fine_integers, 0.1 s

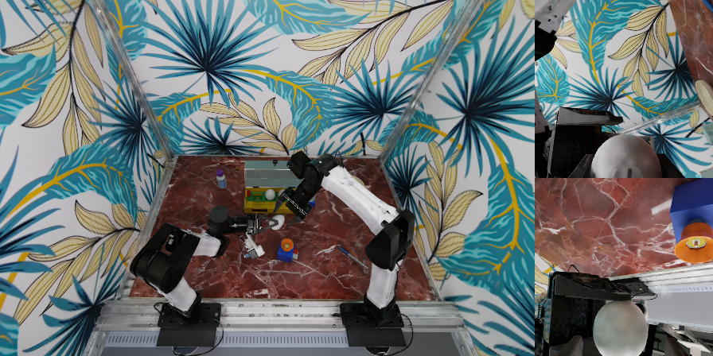R 255 -2 221, -28 53 -80, -63 -73 -26, 59. L 245 22 200, 3 -100 6, 45 -4 -89, 44. Camera -106 55 889, 62 -1 -78, 0 -100 1
25486,-217,22110,-24953,8148,6231,5851,24472,2249,20013,4190,18957,-19921,4401

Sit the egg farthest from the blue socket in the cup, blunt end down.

25420,670,22043,-24642,7943,6184,5932,24676,2271,20673,4074,18591,-19759,4042
